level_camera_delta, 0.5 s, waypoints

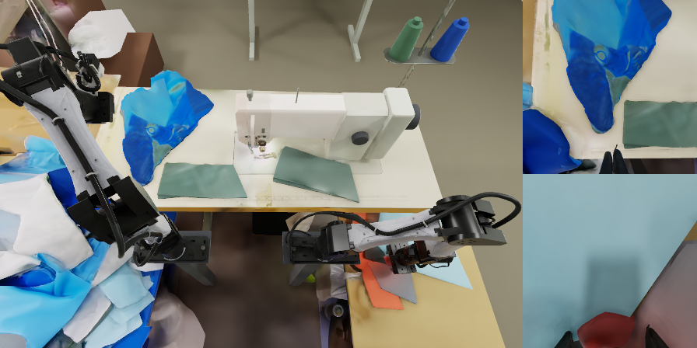R 485 1043 201, -1 100 5, 10 5 -99, 50. L -370 533 452, 0 85 52, 100 0 0, 0. Camera 1077, 1 88 47, 100 -1 0

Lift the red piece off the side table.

R498503502500500501489 L500500500500500501500
